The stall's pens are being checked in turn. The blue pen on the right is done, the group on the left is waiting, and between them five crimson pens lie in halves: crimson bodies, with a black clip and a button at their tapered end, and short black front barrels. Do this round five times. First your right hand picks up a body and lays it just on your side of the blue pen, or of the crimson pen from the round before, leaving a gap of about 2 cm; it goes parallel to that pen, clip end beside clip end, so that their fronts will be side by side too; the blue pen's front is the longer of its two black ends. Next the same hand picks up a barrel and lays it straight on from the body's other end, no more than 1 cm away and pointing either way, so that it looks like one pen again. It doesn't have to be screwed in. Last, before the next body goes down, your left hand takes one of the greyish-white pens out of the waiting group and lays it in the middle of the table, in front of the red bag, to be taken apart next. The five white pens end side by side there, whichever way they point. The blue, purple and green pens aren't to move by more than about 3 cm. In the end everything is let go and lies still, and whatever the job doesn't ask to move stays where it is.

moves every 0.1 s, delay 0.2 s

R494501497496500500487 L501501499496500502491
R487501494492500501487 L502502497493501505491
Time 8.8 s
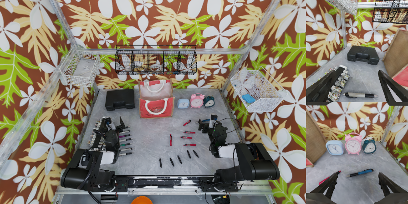C551 R592700371502528596600497499094 L434687362472508596596493529093

R470502485480501502480 L504504494483503512486
R457502479471502503487 L507506492475505518491
R445508468457504503480 L510514489463509525487
R444524455445507501487 L511527484453512530491
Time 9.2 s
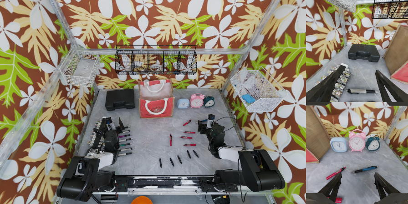C551 R582696369496537593600499504070 L435685361473515595596502527076

R445538443435509498480 L510540479445516533486
R444540434430510496487 L510545473442520533490
R443535430430511494480 L510544469442526531486
R443527427433511494486 L511540466444530529491
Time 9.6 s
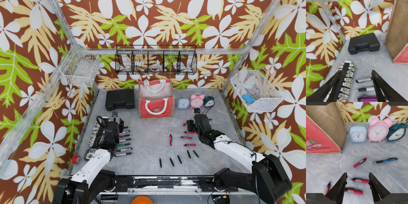C551 R557697361492575566600505507045 L439686359476545586594534508059

R451524428442510494492 L512536465446535525487
R461522430452509494500 L511531464448537521491
R477520443466508494500 L512526464451540516486
R485518457477507495500 L511523464452542512490
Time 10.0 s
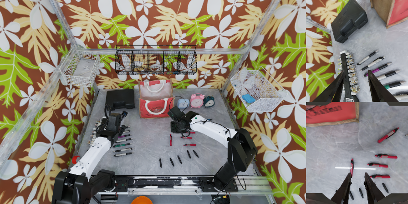C551 R535704347497598517600503501031 L443694354484578560578548459043

R496516473487506496500 L510520464455544507486
R501515484492504497500 L511518464456545503491
R503512491495503498500 L511518464463539499495
R503512492496502498500 L511518466469534497500
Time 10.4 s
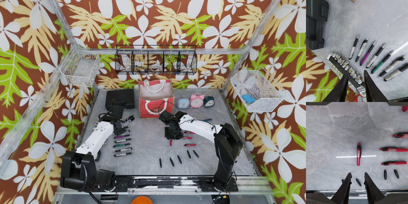C551 R530709338499600502600501496031 L446700349492596526548527417025

R504510493497501497500 L508519470478523497500
R504508494497501497500 L506518478485515497500
R504506494497501497500 L504517485492508497500
R504506493497501497500 L502519488494505498500
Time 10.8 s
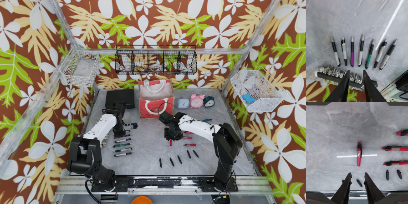C551 R530711338499600501600501496031 L449706343497600505524505403025

R505506493497501497500 L502517490495503498500
R505505493497500497500 L502513494496502498500
R504505494497500497500 L502508495497501498500
R503503495498500498500 L501506494497501498500
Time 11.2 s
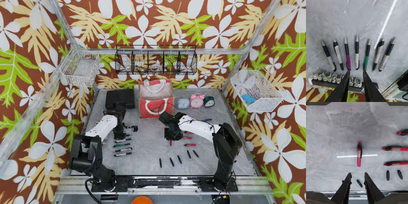C551 R530712338499600500600501495031 L449710341498600502521502402025

R503501495 L501505492496500498500
R502500496 L501504491496500499500
R502499497 L501504491495500499500
R501498499 L500504491495500499500
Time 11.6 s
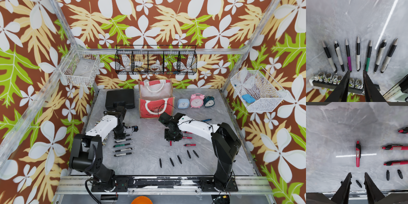C551 R531713337501600499600499495031 L450711342499600503521503402025

L500504492496500499500
L500502494497500499500
L500501495
R499498501 L499500497
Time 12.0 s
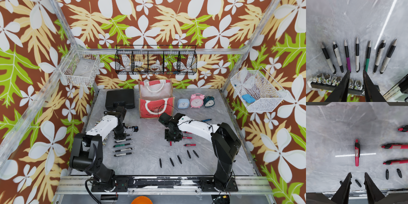C551 R531713336502600498600498495031 L450712341499600501521501402025

R499498501 L499500498
hold
R499498501
R499498501
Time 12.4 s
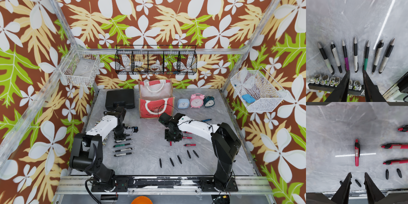C551 R531713336502600498600498495031 L450712340500600500521500402025

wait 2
R498505502
R496512504
R496518504
R497524504
R498529502
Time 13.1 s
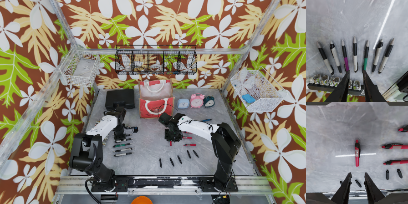C551 R531713337501600499600499495031 L450712340500600500521500402025

R498530502
R498527503
R497523503
R498520503
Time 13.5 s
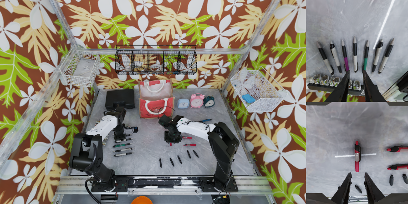C551 R531720336501600498600498495031 L450712340500600500521500402025

R499518502
R499517502
R499517502
R499517501
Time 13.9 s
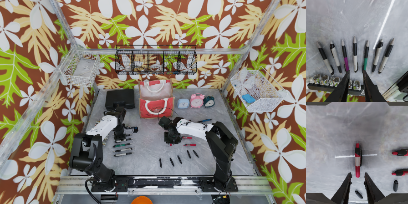C551 R531723336501600499600499495031 L450712340500600500521500402025

R501518500
R501516500499500499475
R500514501499500499475
R500504501499500499488
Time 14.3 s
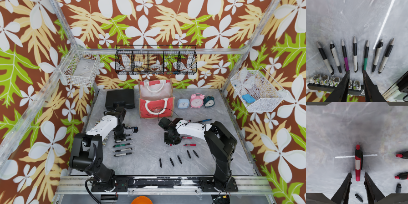C551 R531725336501600499600499495018 L450712340500600500521500402025

R499495501
R500478502
R501461503
R512457509500508500491
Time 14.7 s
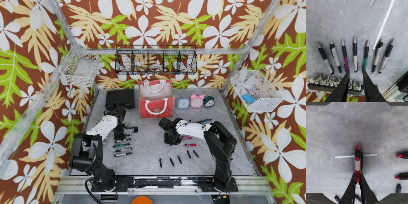C551 R531724336502600498600498495010 L450712340500600500521500402025

R525459514501514500491
R549475522499527499491
R566489531498537499491
R576497537499544499491
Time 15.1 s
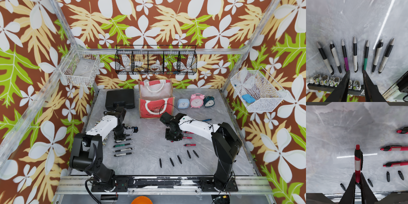C551 R536712340500600499599500484010 L450712340500600500521500402025

R579500536499547499491
R577500536499547499491
R576499537499548500491
R576499539500547500491
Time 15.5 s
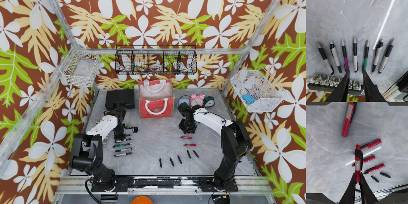C551 R561711354501600498579498439010 L450712340500600500521500402025

R575501542500546500491
R568508537498539500491
R562513532497532500491
R545518522497521500491
